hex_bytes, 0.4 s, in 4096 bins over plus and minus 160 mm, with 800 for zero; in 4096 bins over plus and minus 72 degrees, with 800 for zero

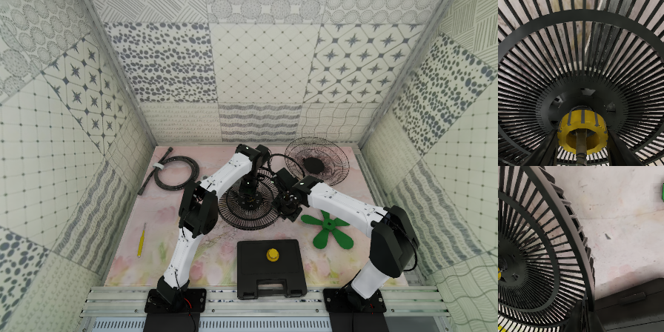R 123 767 386, -20 97 15, 77 25 -59, 4. L 8 777 479, 1 100 1, 23 -1 97, 47. Camera 875, 1 78 63, 100 -1 0

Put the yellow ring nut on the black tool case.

800800800800800800FFF7FC7FF8057FD7FD7FF9CE
